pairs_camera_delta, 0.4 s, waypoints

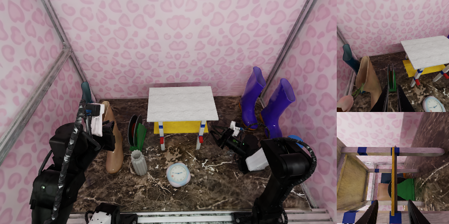R 224 90 887, -72 -52 46, 2 64 77, 44. L -195 41 591, 18 -50 85, 98 14 -13, 15. Camera 892, -2 -64 -77

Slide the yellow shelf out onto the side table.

R: position x=-38 y=-27 z=+22 rotation rx=+0.0 ry=-0.6 rz=-0.3 grip=-1 | L: position x=+0 y=+0 z=-1 rotation rx=+0.2 ry=+0.1 rz=+0.0 grip=+1
